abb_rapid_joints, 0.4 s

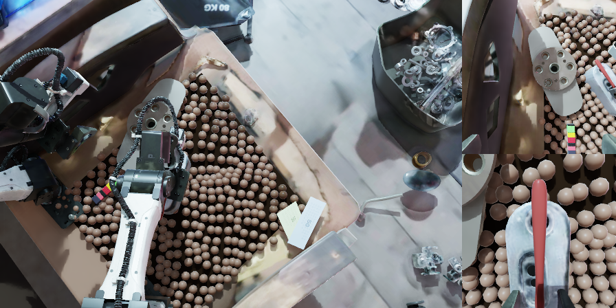R joints 43 87 60 -50 3 12, 229 1 90, 19 11 -97, 50 -86 0, 29. L joints -13 49 74 -81 -8 -11, 178 179 278, 56 0 -83, 0 -100 0, 93. Camera 214 -218 1123, 15 16 -98, 72 -69 0
T_ROB_R: MoveAbsJ [42.6,86.8,59.8,-50.2,2.5,12.1], vmax, fine, tool0;
T_ROB_R: g_MoveTo 28.9;
T_ROB_L: MoveAbsJ [-13.4,49.1,73.8,-81.2,-7.6,-11.2], vmax, fine, tool0;
T_ROB_L: g_MoveTo 93.2;

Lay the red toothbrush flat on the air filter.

T_ROB_R: MoveAbsJ [42.5,85.3,65.7,-57.8,2.6,11.9], vmax, fine, tool0;
T_ROB_R: g_MoveTo 31.4;
T_ROB_L: g_MoveTo 94.0;
